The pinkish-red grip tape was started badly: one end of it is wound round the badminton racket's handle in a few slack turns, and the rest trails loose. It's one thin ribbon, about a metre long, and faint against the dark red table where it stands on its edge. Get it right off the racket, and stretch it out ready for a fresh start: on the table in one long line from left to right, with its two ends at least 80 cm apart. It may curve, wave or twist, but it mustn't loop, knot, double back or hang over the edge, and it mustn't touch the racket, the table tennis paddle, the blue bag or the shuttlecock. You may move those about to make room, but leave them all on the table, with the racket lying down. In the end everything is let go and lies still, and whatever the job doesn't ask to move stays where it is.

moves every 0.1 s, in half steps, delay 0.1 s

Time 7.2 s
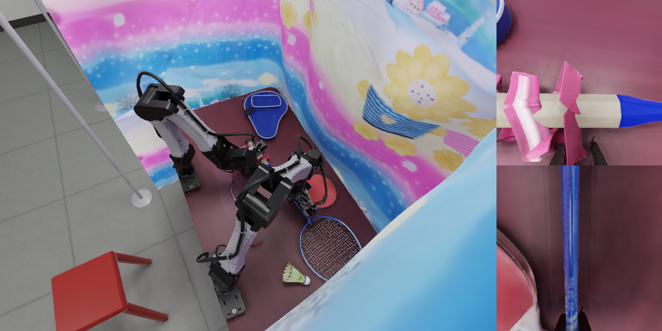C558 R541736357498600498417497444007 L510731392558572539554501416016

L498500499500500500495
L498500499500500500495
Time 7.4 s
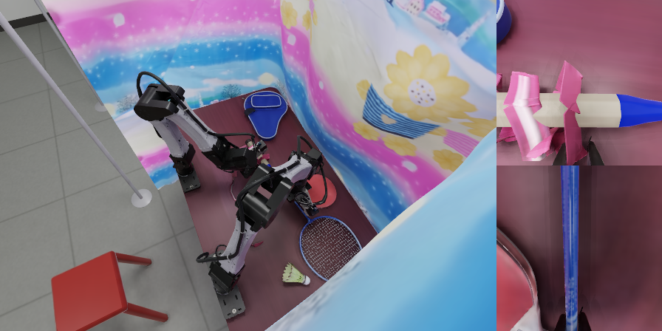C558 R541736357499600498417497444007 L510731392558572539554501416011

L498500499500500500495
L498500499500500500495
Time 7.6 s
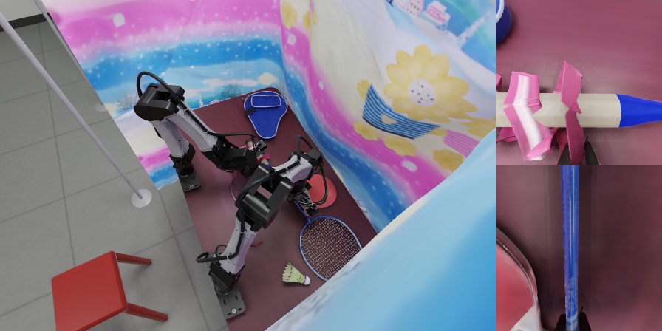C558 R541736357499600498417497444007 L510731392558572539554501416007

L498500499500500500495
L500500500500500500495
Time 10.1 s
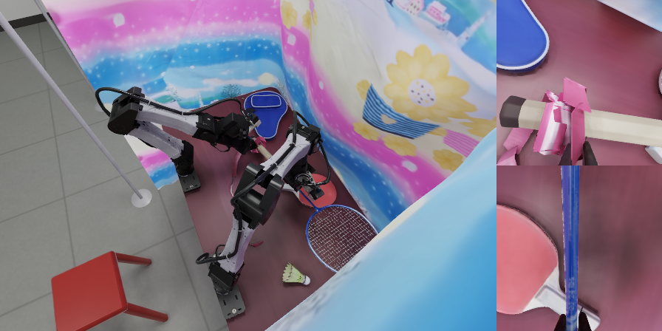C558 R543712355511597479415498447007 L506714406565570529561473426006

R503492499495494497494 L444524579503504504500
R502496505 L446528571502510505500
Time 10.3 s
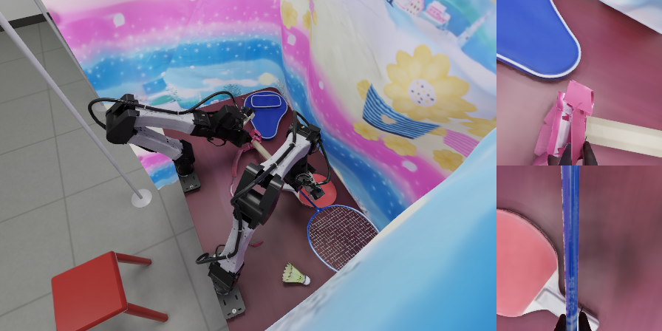C558 R544711354512597477416498446007 L501715415564570533566473429006

R500502504 L454520562503518504500
R501508503 L458512553502524501500
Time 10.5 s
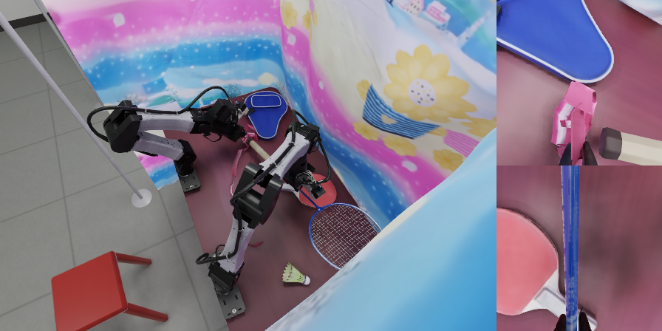C558 R543711354513596476417497444007 L495717424561571536569475432006

R498520495502506505494 L471474541514530503500
R495534488502506508494 L482438534525534504500
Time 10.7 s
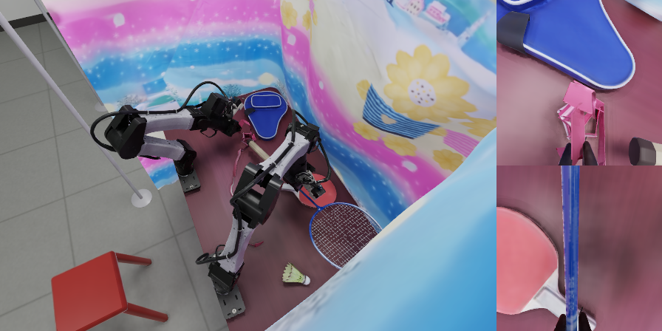C558 R543711354513596476418497443007 L489719430559573535569477431006

R490552485507506513494 L478406533537532515500
R484564487511506517494 L468382547550524522500
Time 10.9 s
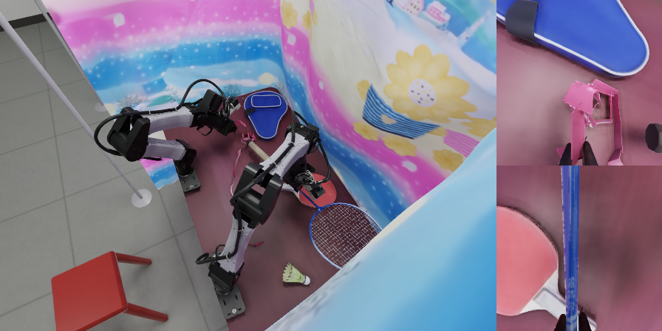C558 R543715354513596476418497442007 L486715432557575533566483427006

R487562491517508520494 L444386550551516536500
R488556493521508520494 L424398555552508548500
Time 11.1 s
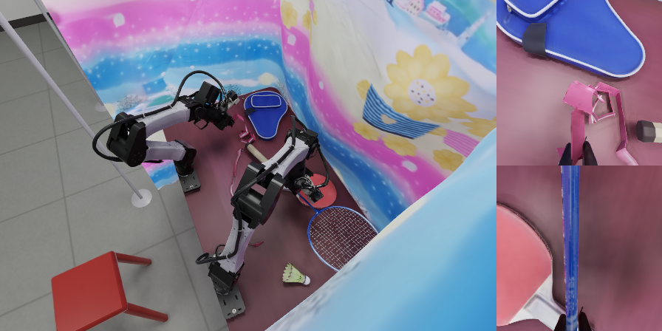C558 R543720354510597479418495442007 L482708433553576537563494422006

R488554498523508521494 L414386561552506552500
R484552501523506521494 L409370560551508554500
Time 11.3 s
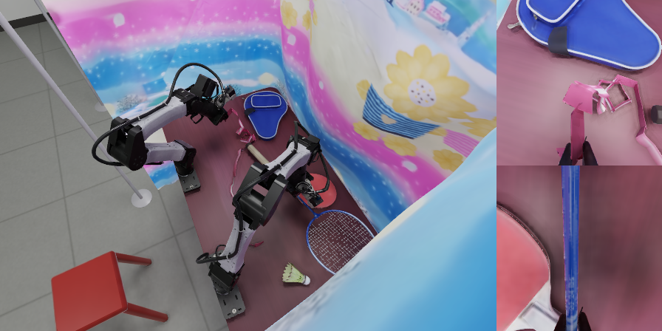C558 R543724354507598482418495443007 L476704435545579542562506422006

R485544508523506517494 L415356550548518555500
R484542509521504516494 L419356538541528556500
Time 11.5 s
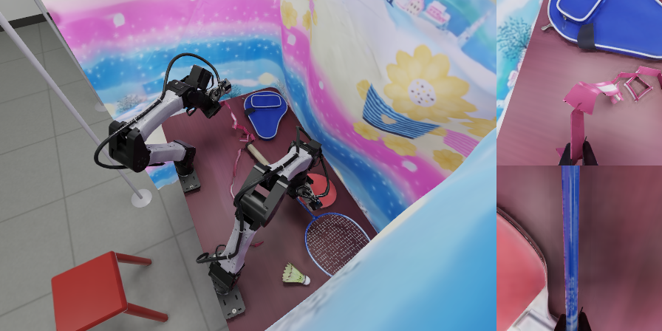C558 R543729355504599487418496443007 L469694439535580549559522423006

R486536506518504514494 L423364525534536556500
R487534502514506512494 L430374517529540556500
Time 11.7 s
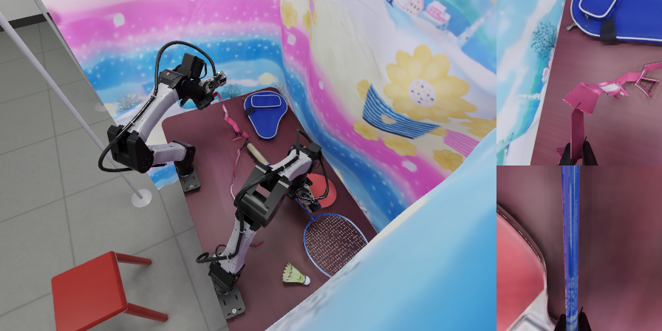C558 R542732357502600493419497441007 L460681440525580555549539422006

R491530500510506510494 L445408505520544551500
R492526498507508508494 L459436496513544548500
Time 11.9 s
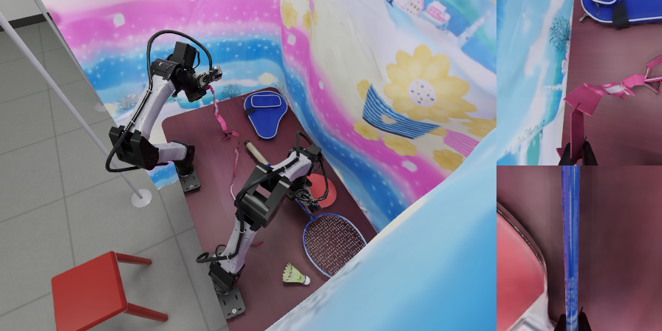C558 R542734357502600495419499441007 L454673440519580556536548420006

R493520496504508509494 L479466493506538535500
R494518494504508509494 L488482496505530525500
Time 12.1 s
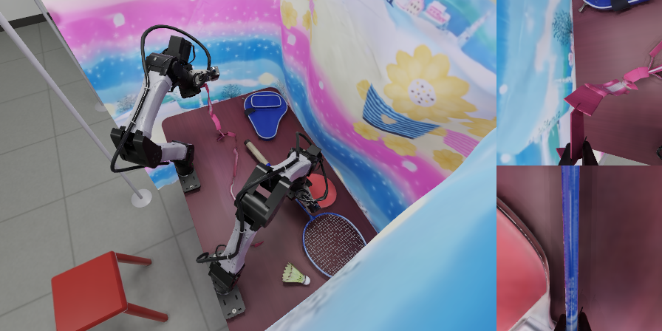C558 R543734358502600496419499441007 L452672439517582555525550417006

R495518493504508509494 L496486500504520514500
R495516493504508509494 L498484504505512507500
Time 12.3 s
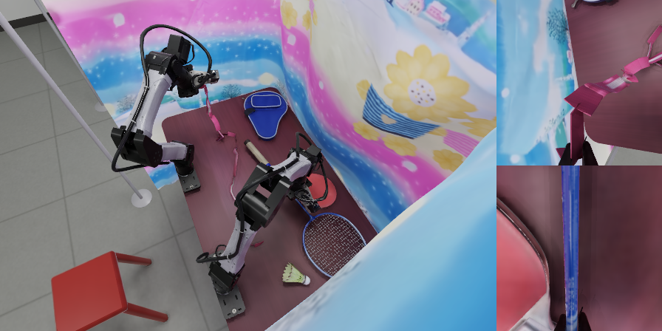C558 R543734358502600496419499441007 L451672438516583554516551416006

R493516492502508508494 L500482504505506503500
R493516492502508508494 L499482506
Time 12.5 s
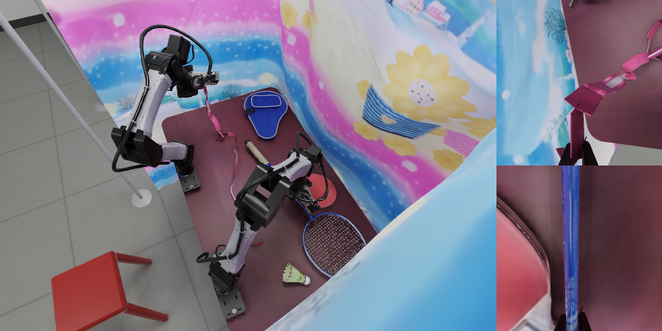C558 R543734358502600496419500441007 L451672438515583553513552416006

R493516492502508508494 L499482506
R493516492502508508494 L500482504
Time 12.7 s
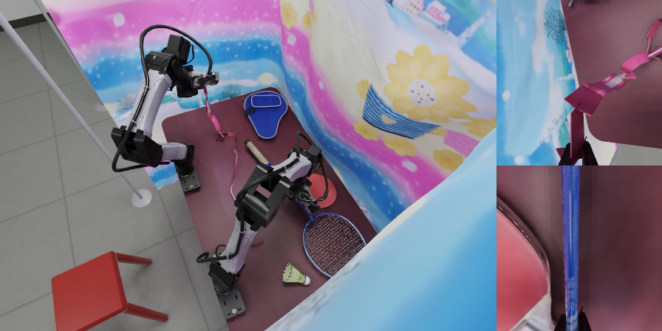C558 R543734358502600497419500441007 L451672438515583554512552416006

R493514492502506508494 L500486504
R494510494502504505494 L501492503
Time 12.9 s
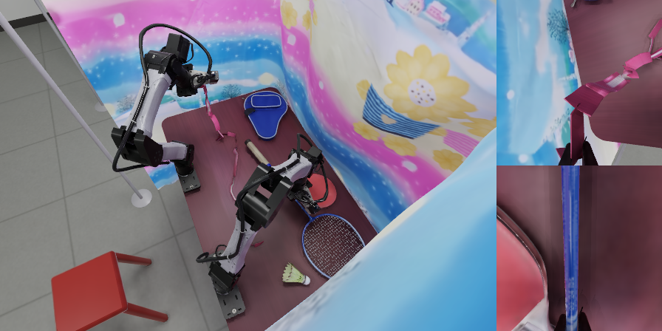C558 R542735357500600497418498442007 L451670438515582555512553416006

R496506500
hold
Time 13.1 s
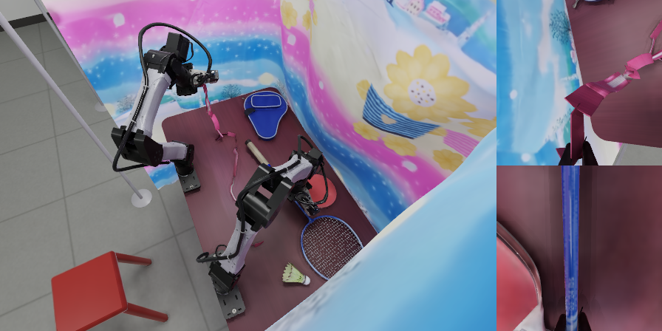C558 R542736357499600498418497443007 L451670439516582555512554416006

hold
hold
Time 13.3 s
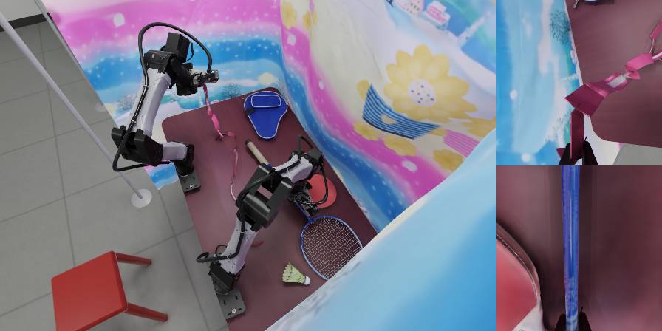C558 R542736357499600498418497443007 L451670439516582555512554417006

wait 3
R500500500500502500520
R500500500500502500520
R500500500500500500514
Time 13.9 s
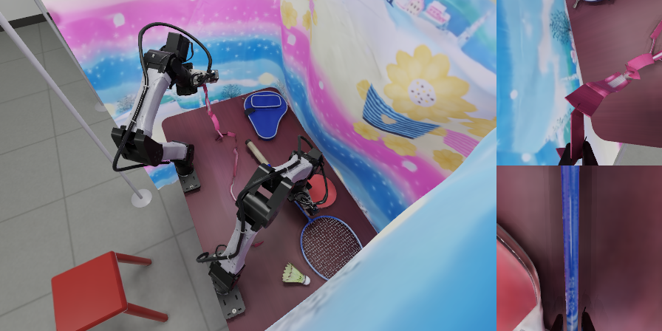C558 R542736357499600498417498444019 L451670439516582555512554417006

hold
hold
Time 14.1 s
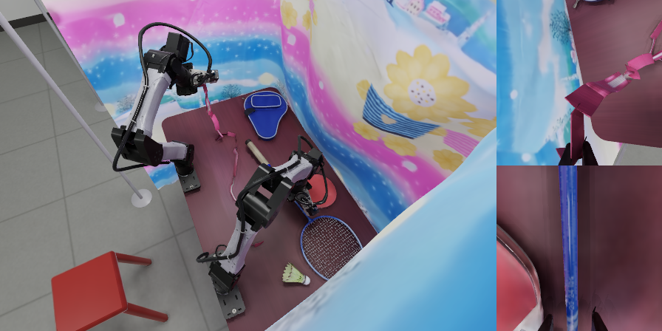C558 R542736357498600498417498444026 L451670439516582555512554417006

hold
R500498500
R502494501
R504478505501498498500
R507464508505498496500
R503450504505486496500
R498436499506474494500
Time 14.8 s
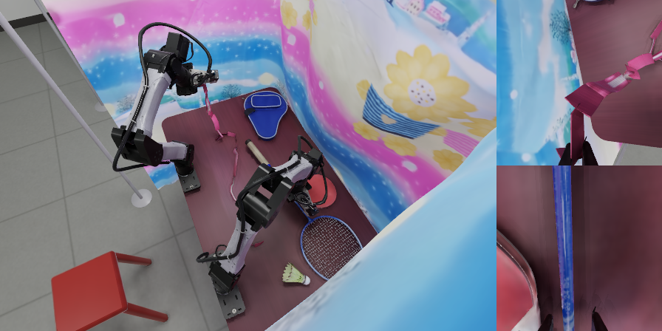C558 R541736356497600497417496444026 L451670439516582555512554417006

R491424491506442492500
R488414484508418489500
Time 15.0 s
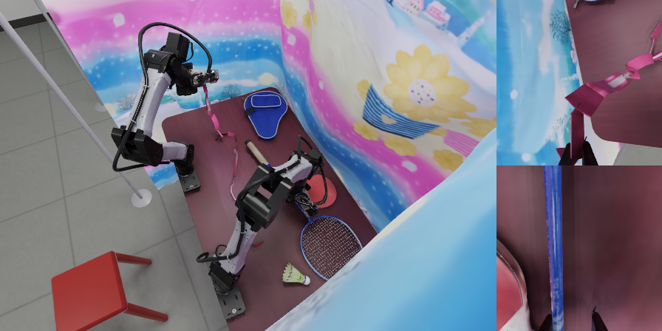C558 R540735355496600495421494439026 L451670439516582555512554417006

R480418474507388488500
R477430467502370488500
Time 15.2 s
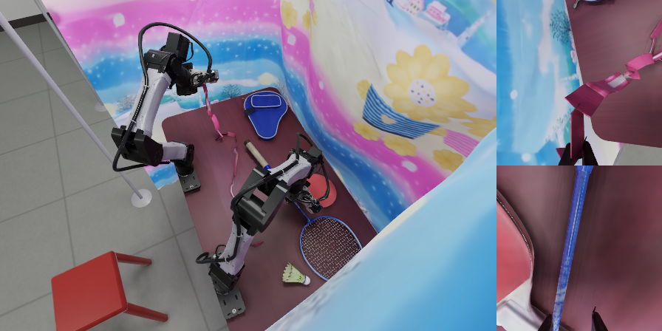C558 R539728353499600498439498420026 L451670439516582555512554417006

R472444455499358488500
R467452446499352488500
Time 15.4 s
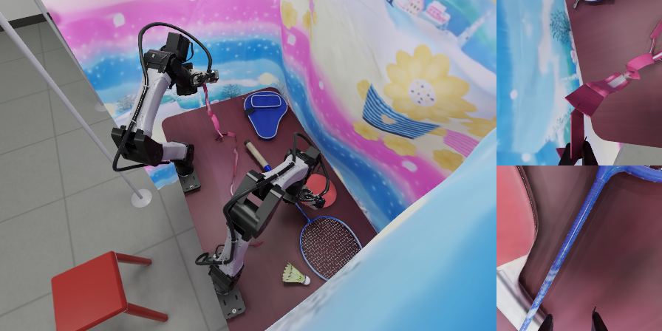C558 R537725351500600499460499408026 L451670439516582555512554417006

R461460436501350489500
R458468435504348488500
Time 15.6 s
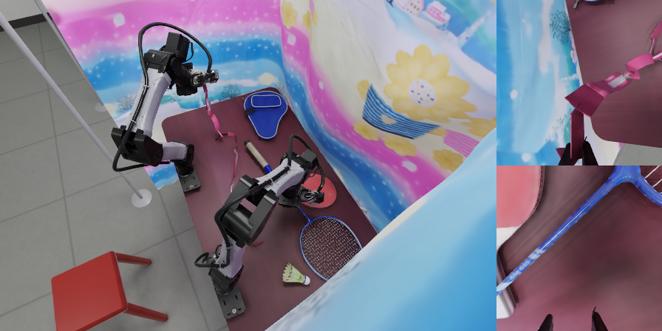C558 R533723346501600499495499400026 L451670439516582555512554417006

R459474437507348488500
R465476443511348488500
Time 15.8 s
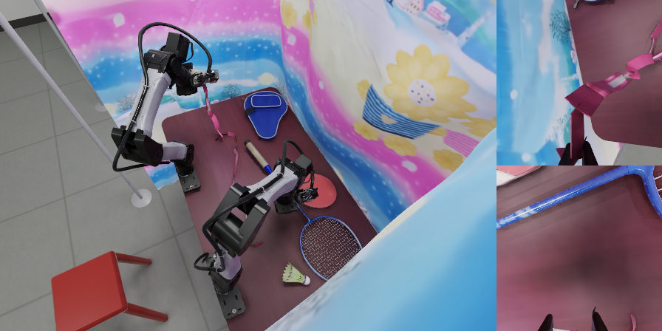C558 R528722339502600500539499408026 L451670439516582555512554417006

R465478447513350489500
R463480451513348489500
